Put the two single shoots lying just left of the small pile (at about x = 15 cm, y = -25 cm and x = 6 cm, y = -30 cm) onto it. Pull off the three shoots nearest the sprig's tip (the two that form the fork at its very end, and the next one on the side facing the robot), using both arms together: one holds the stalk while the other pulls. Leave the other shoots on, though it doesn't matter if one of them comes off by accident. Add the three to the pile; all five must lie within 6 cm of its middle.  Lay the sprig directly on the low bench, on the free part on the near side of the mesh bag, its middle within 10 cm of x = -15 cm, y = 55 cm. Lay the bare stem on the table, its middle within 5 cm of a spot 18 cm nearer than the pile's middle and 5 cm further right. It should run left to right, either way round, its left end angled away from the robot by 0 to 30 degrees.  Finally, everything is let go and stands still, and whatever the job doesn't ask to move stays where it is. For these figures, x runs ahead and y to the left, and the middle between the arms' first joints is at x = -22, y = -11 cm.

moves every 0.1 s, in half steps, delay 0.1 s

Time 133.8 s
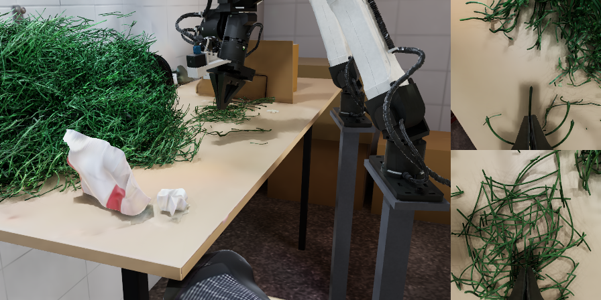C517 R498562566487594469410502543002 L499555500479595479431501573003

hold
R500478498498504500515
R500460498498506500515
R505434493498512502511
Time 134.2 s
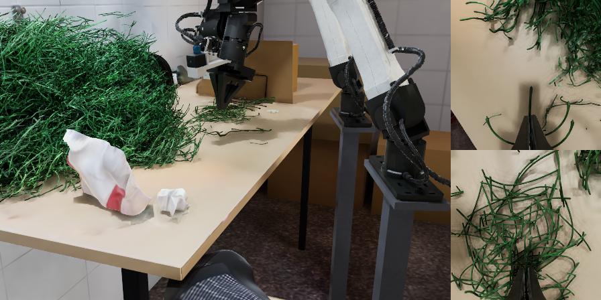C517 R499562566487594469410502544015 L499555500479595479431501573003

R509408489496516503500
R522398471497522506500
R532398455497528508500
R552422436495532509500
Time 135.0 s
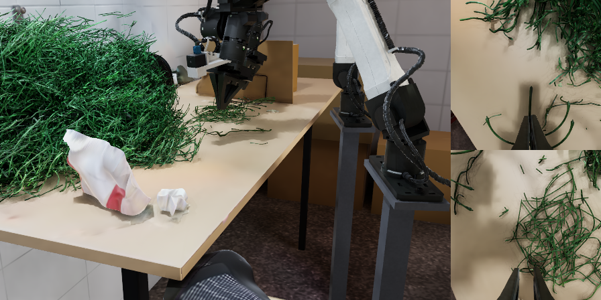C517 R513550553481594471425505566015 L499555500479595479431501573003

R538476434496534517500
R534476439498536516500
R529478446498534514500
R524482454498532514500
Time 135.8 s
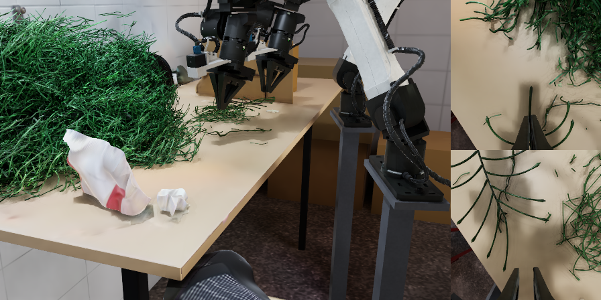C517 R527549537471592475444505583015 L499555500479595479431501573003

R500490484502514514500
R498488484502510514500
R496488486502510516500
R494488489500510514500
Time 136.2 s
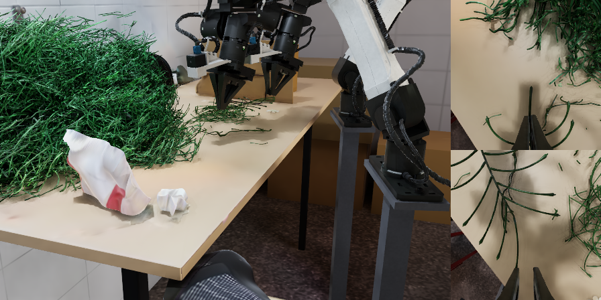C517 R529550535470593477449504586015 L499555500479595479431501573003

R494488489500510514500
R491486491500508514500
R489484493500504516500
R485482496500502516500
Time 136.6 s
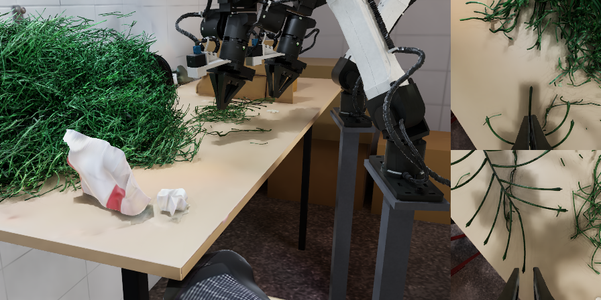C517 R531551534469593479453504588015 L499555500479595479431501573003

R483482496502500516500
R483482496502500514500
R483482496502498514500
R486484498500500512500
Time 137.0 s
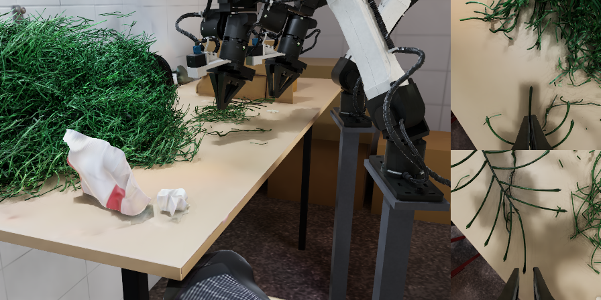C517 R530550533466592479453503588015 L499555500479595479431501573003

R490488499499500508500
R494494499
hold
hold
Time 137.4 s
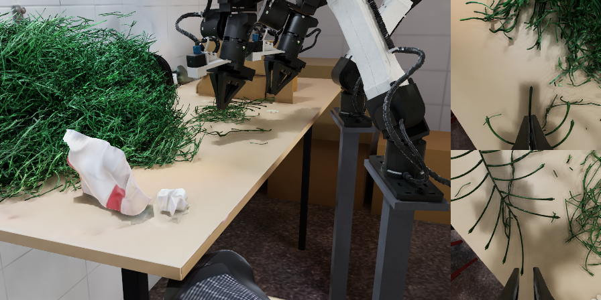C517 R529549533463590479453501588015 L499555500479595479431501573003

hold
hold
R495518495
R490536487500502500500
R486542488
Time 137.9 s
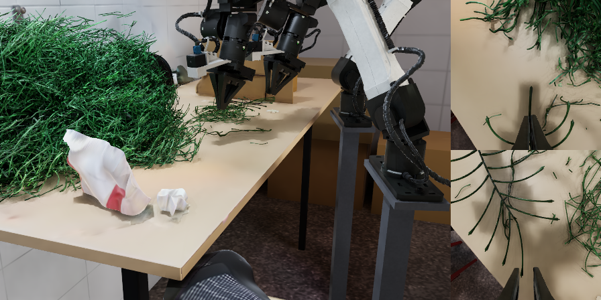C517 R528550532462590479453501588016 L499555500479595479431501573003

R483540490
R481520496
R488512500
R492506501
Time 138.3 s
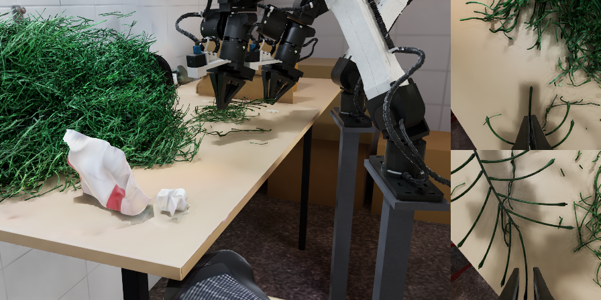C517 R527555531462590479453501588016 L499555500479595479431501573003

R498508502
R500506502502502498485
R502504502501502496485
R502504502
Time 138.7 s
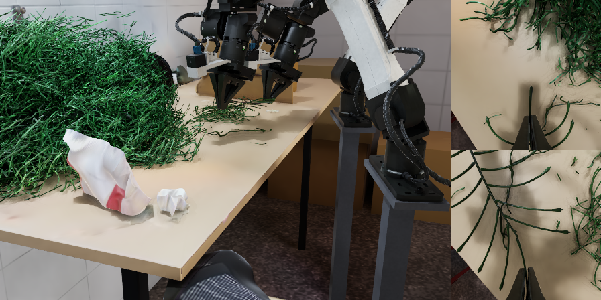C517 R526554531461590479454501589002 L499555500479595479431501572003

R504504501
R516504512
R527504523
R541498533
R552494541
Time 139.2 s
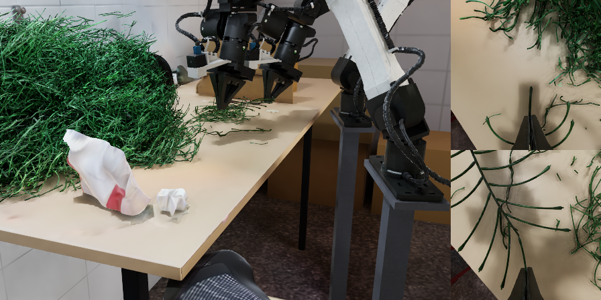C517 R527554533460589480455500589002 L499555500479595479431501572003

R526486543501496492499
R499484538500494488499
R469486540498494488499
R445482542499494492499
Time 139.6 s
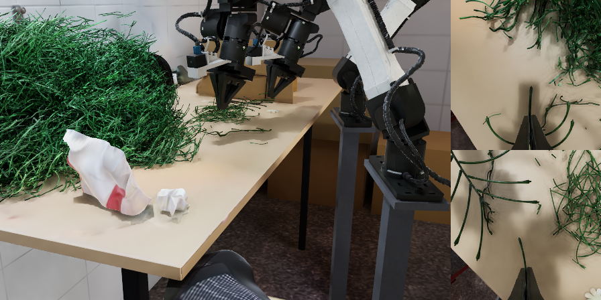C517 R527552542461591484459498591002 L499555500479595479431501572003

R441486542497494494499
R435486543497494496499
R428480548498494500499
R426480548
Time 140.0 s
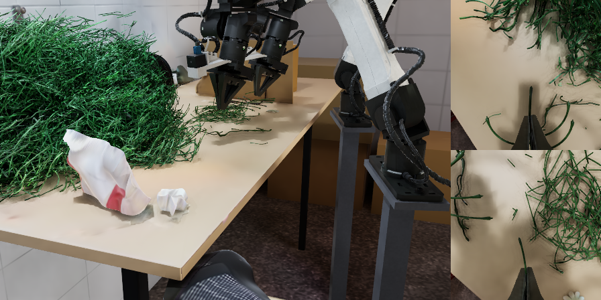C517 R518553550468594486461500592002 L499555500479595479431501572003

R426484548498496502499
R426488550498496500499
R428490548498498500499
R437504545
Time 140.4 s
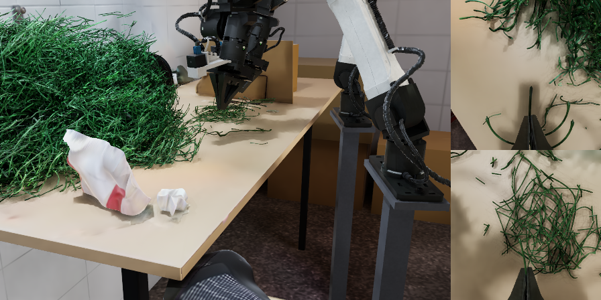C517 R507552559468594487462500593002 L499555500479595479431501572003

R452516535496498499499
R463522527
R472512518
R479512511
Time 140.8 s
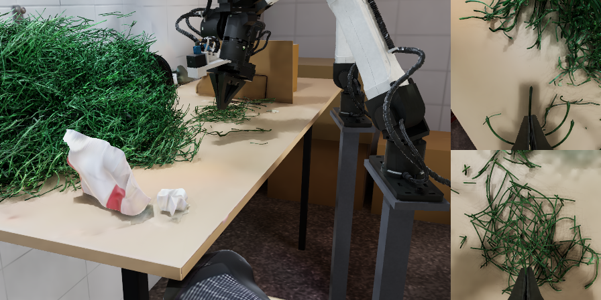C517 R502556563471595488463501593002 L499555500479595479431501572003

R483512506498496502499
R486518504
R490522503
R494524503
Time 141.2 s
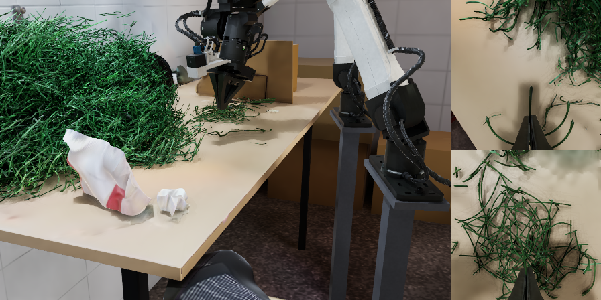C517 R500557564469594488463499593002 L499554500479595479431501572003

R498526502
R504530499
R506532499495498495499
R508526499495498495499
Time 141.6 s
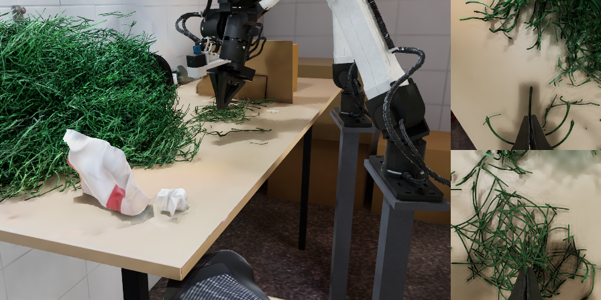C517 R498559565468594489463499593002 L499554500479595479431501572003

R506520499496498497499
R508516499496498497499
R510516499495498495499
R510514499495498495499
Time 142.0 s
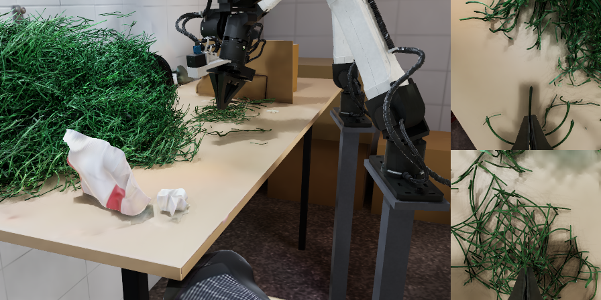C517 R498560565468594489463498593002 L499554500479595479431501572003

R510514499495498495499
R510514499495498495499
R508510497496498497499
R505506495
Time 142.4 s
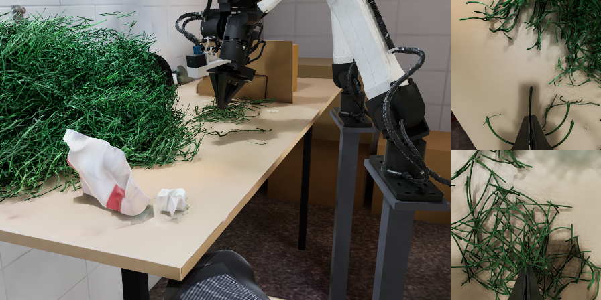C517 R499561565469594488463499593002 L499554500479595479431501572003

R503502494
R503500496
R504500497
R504502497
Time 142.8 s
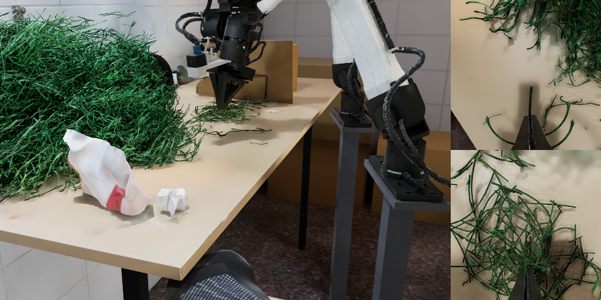C517 R499562565469594487462500592002 L499554500479595479431501572003

hold
R502482500500500498515
R502464500500502500515
R503436496500502502511
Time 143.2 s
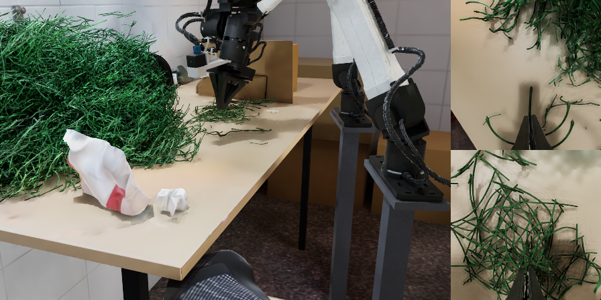C517 R500562564471595486462502592015 L499554500479595479431501572003

R499408492501504506500
R507396477502504512500
R519398459502506514500
R538428440500508512500
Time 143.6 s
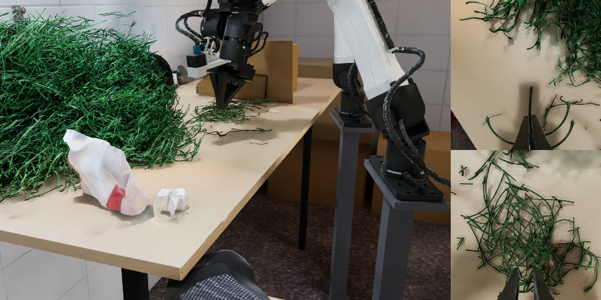C517 R502552563469594486463501593015 L499554500479595479431501572003

R551456427499508508500
R557482428496510503500
R553486432499512504500
R548484437501514506500
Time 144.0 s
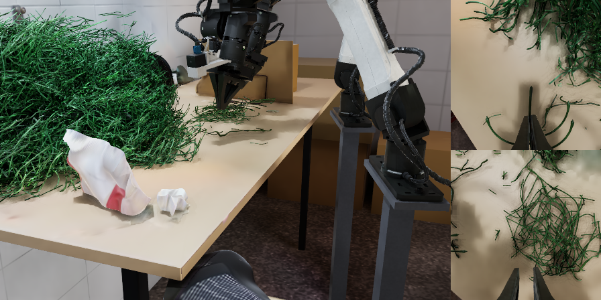C517 R511549550468593483463504593015 L499554500479595479431501572003

R547482441503514510500
R543482446504516512500
R542484450506518511500
R536486455506518511500
